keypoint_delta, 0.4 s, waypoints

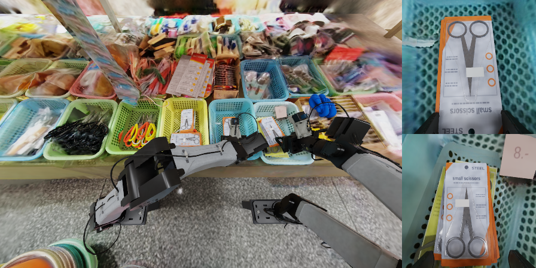R 370 475 231, -10 76 64, 96 -10 27, 75. L 146 534 252, 9 72 69, 100 -9 -4, 64. Camera 575, -1 89 46, 100 1 0

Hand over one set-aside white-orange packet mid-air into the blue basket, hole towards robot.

R500500500504500501496500499 L499512502484495510497490505
